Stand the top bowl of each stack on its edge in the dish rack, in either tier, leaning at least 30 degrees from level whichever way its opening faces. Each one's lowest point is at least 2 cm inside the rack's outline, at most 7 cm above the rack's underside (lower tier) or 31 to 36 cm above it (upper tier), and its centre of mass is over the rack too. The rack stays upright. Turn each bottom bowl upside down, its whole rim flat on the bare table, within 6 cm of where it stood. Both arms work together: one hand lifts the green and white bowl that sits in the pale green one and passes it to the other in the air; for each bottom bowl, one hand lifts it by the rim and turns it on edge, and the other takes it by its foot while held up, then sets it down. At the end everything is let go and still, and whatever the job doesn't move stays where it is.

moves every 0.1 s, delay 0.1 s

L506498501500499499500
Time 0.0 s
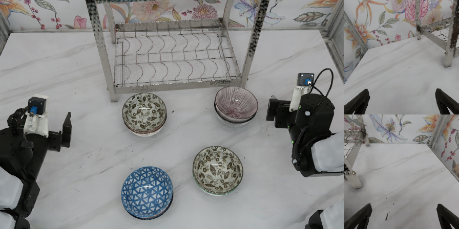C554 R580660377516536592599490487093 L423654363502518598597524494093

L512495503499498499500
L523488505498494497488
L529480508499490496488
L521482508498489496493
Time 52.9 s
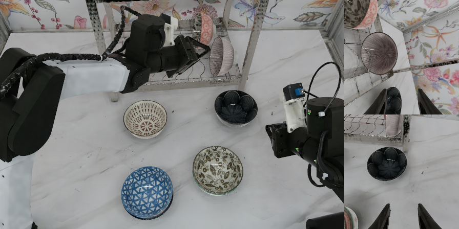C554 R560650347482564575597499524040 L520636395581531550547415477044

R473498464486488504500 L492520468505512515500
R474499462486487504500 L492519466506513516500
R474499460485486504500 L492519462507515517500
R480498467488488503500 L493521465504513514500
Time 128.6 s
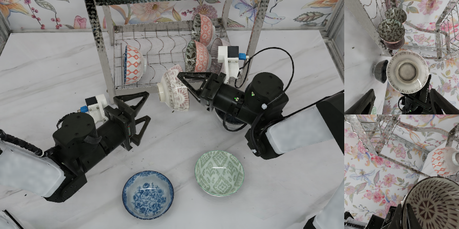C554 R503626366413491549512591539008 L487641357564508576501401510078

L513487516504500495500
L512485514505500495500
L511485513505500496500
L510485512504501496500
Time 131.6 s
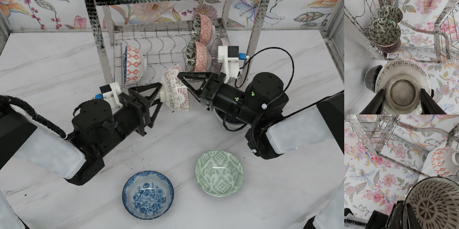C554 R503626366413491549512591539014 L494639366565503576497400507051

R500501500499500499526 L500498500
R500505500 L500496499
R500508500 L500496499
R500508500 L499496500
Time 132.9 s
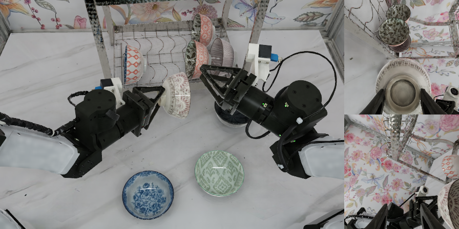C554 R514611355419482556508591541046 L493642365565521573523403507051

R507502475486512502500 L495507500498503520490
R507510486487510500500 L496503500499502514490
R508514491487511499500 L494503500499502517490
R506518492486511499500 L492504500499502521490
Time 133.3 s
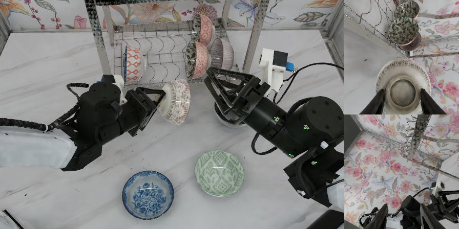C554 R515600343424476560503591541046 L493645364563533570540408508051

R503521494487508498500 L490503500499503525490
R504519498491507498500 L489503500499503527490
R505522507492507496500 L487506499498503529490
R502525509492505495500 L485510497497503531490
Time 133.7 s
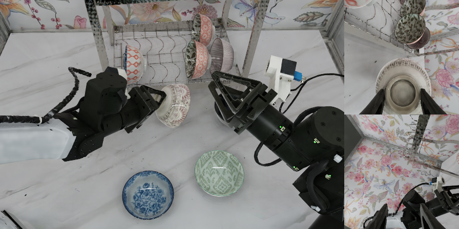C554 R516598339427477565502593536046 L492646365558546568558419506051

R500522507493503496500 L482511496497503532490
R499519505495502497500 L482511494496503532490
R500516504496502497500 L482512493496503532490
R499515503496501497500 L481513493496503533490
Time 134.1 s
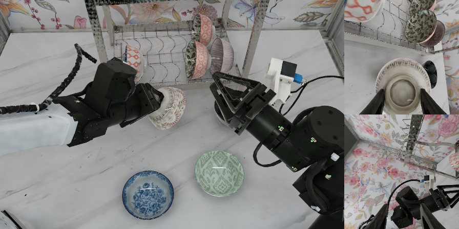C554 R517601341429481568505594532046 L489647366546560565577437503051

R499511502497500498500 L479518493495503534490
R499506501 L478521493494503535490
R499503500 L477524493493503535490
L476523492494503535490
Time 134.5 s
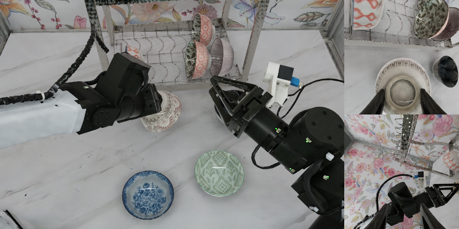C554 R517604341429484569508595529046 L487649365532571562591459499051

L477526492494503534490
L477527492495502532490
L479522493496500525490
L480519494497499519490
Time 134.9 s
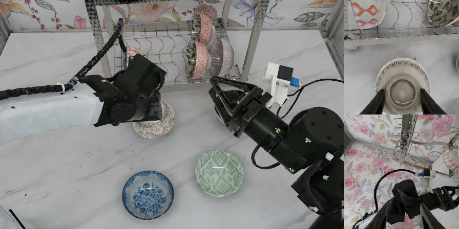C554 R517605341429485569508595529046 L485655365516580558598483495051

L482515495498498514490
L485514496498498512490
L486516496498498512490
L487516495498498511490
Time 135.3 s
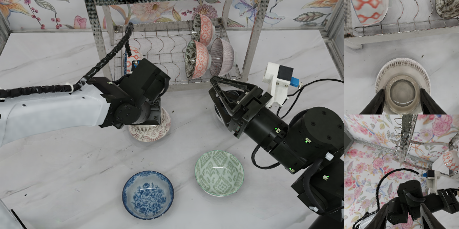C554 R517605341429485569508595529046 L483658364511581557599491494051

L487515496498498510490
L487514496499498508490
L487514496499498508490
L486513495498498508490
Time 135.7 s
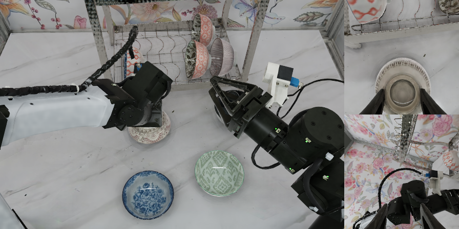C554 R517605341429485569508595529046 L483660365510581557600492494051

L485514493497497509490
L484514492497497509490
L484514493497497509490
L484513493497497509490
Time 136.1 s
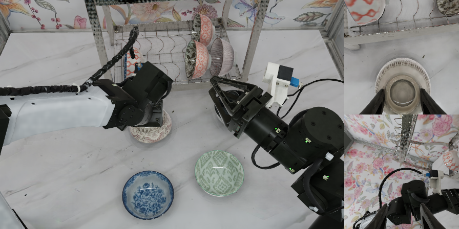C554 R517605341429485569508595529046 L484660365510581558600493494051

L485512492497498508490
L487510492497498506490
L491506494498499504490
L496502497
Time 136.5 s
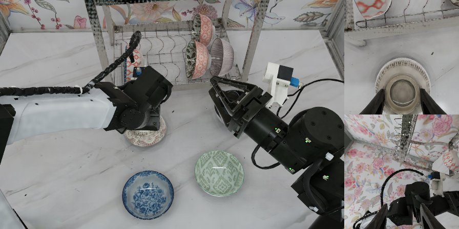C554 R517605341429485569508595529046 L480663364504582556600499495051

hold
hold
hold
hold
L501499500500500499518
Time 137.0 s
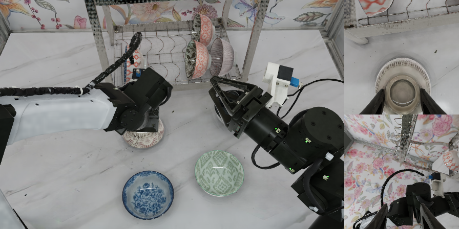C554 R517605341429485569508595529046 L480663363502583556600500495051

L501498500500500499518
L501494500500500499517
L501489500
L503480494500499500500
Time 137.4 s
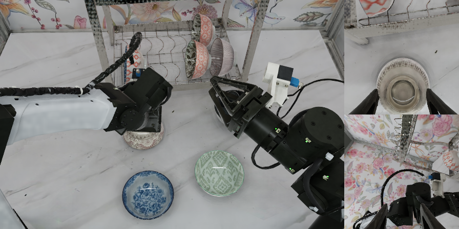C554 R517605341429485569508595529046 L479663363502583556600501496068

L505470488500499501500
L511467477500498502494
L512469467500497502494
L508478465499496503500
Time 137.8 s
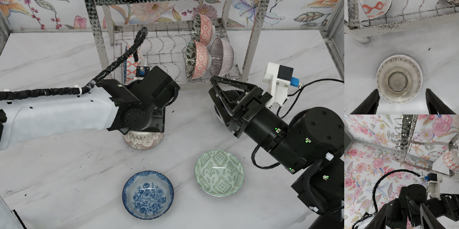C554 R517605341429484569508595529046 L483657359501582557600502495064

L504487462498495504493
L504490462499495505493
L506491459499495504500
L503491471499495503500
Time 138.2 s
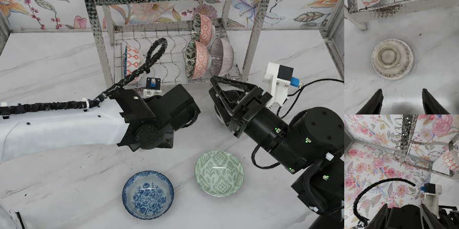C554 R517604341429484569508595529046 L488655346498583556600506495056

L502492472499494503494
L503494469499494504494
L505497463499494505500
L503501469499496506500
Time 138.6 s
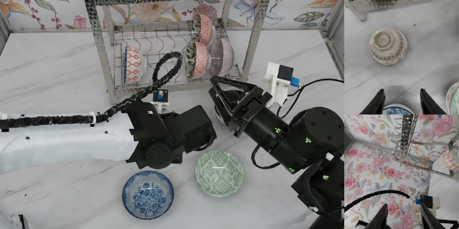C554 R517604341429484569508595529046 L492652336496582557600506497051

L501504470498495507494
L501503469499494508494
L505502464499494508500
L502502470499496507500
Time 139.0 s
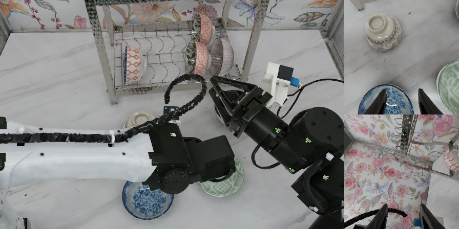C554 R517604341429484569508595529046 L497652325494582556600508499045

L498501474499495508493
L495500479499494509493
L497499479499494509500
L496500479499495509500
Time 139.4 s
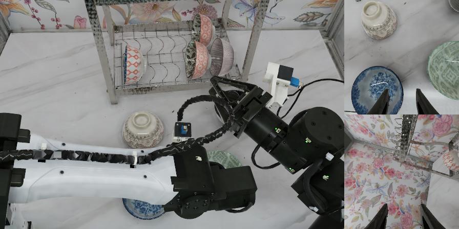C554 R517604341429484569508595529046 L502652317491582556600510501039

L493501482499496509500
L491501488499496509500
L490500490499497509500
L490500491499497509500
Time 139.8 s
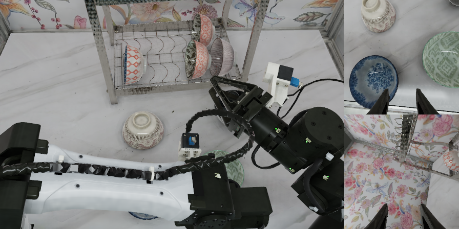C554 R517604341429484569508595529046 L504652312489582556599511503039

L491500490499498509500
L491500490499498509500
L491500490499498509500
L490500492498498509500
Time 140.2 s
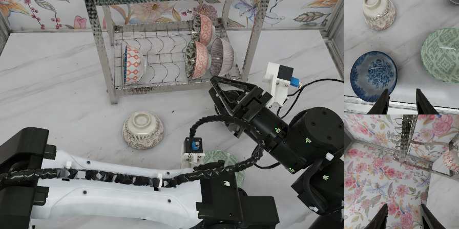C554 R517604341429484569508595529046 L505651309487582556599513504039

L489501495498498508500
L488501497498498508500
L488502498498498508500
L488502498498499508500
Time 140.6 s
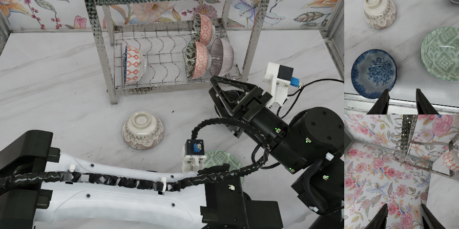C554 R517604341429484569508595529046 L505651308486581557599513505039

L489503498498499508500
L490503498498499507500
L492501498498499505500
L495500498498499503500
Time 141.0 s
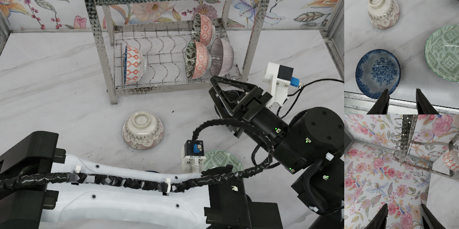C554 R517604341429484569508595529046 L503651308482581556598518506039

L497500498
hold
hold
hold
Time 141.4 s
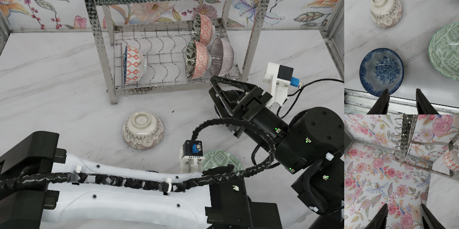C554 R517604341429484569508595529046 L502651307480581555598520506039

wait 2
L501504502
L501508504
L501515507
L501522509500502499500
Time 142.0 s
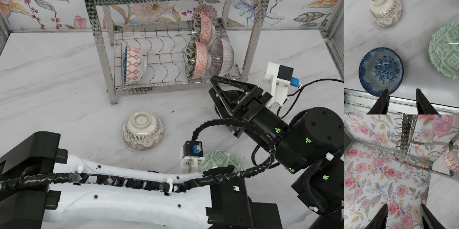C554 R517604341429484569508595529046 L503652307480581555598520506039

L499527512
L500528514
L502524514
L501522513
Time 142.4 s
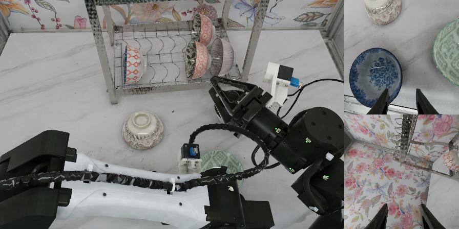C554 R517604341429484569508595529046 L502659310480582554598520506039

L498519511501502501500
L496516510
L497512509
L496510509
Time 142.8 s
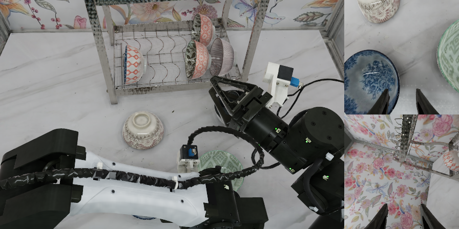C554 R517604341429484569508595529046 L501664312480582554598520506039

L496510509
L494510509501501502500
L495508508
L496507508
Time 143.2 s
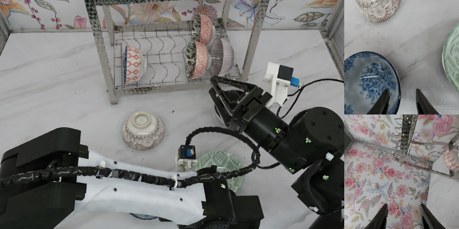C554 R517604341429484569508595529046 L501666313480582553598520506039

L495508507
L495508506
L496506506
L497504505
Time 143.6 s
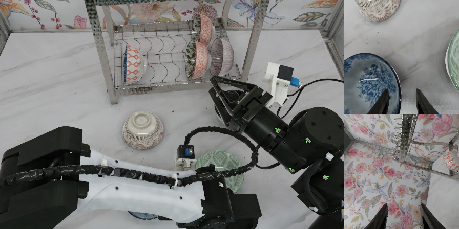C554 R517604341429484569508595529046 L500667314479582553598521506039

L497504505
L496504505
L496504505
L497502505
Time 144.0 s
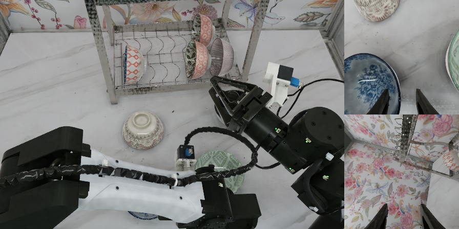C554 R517604341429484569508595529046 L500668314479582553598521506039

L499500504
L500499503
L499499502
hold
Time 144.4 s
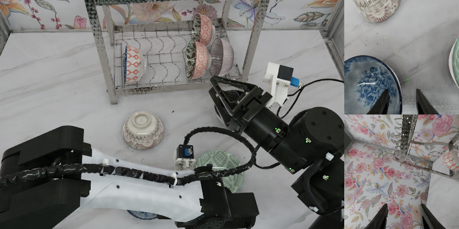C554 R517604341429484569508595529046 L499668315479582554598522505039

hold
hold
hold
hold
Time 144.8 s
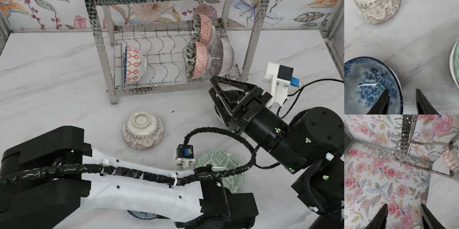C554 R517604341429484569508595529046 L499668315479581554597522505039

L500499500500500500461
L500499500500500500461
L500499500500500500484
L501500499500500500494
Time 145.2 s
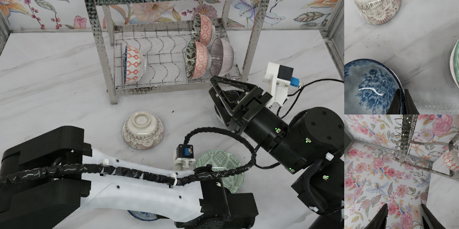C554 R517604341429484569508595529046 L499668315479581555597522505008

L501500499499500500494
L501500499499500500494
L501496499
L501491499500500499494
L500480500500500496494
L499469501500500493494
L496457503501500486494
L492448505502500480494
